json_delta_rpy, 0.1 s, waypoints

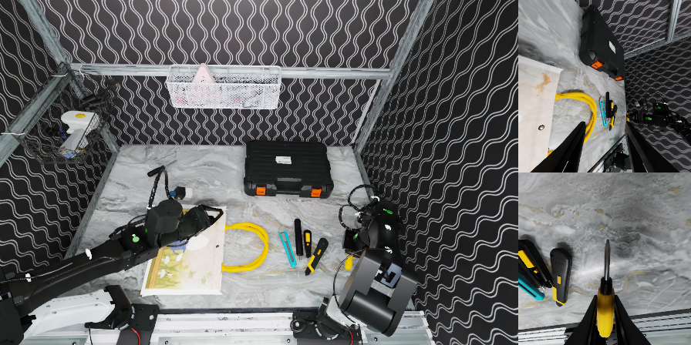R 206 -397 69, 6 6 -100, -29 -95 -7, 20. L 255 50 195, 64 -63 -45, 0 -58 81, 49. Camera -133 -84 893, 63 0 -78, 4 -100 3

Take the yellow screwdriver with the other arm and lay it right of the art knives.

{"right": {"position": {"x": 0.1, "y": -22.0, "z": -46.5}, "rotation": {"roll": -5.2, "pitch": -0.4, "yaw": -1.0}, "grip": 0.09}, "left": {"position": {"x": 0.4, "y": -0.4, "z": -0.2}, "rotation": {"roll": 0.3, "pitch": -0.1, "yaw": -0.5}, "grip": 0.54}}
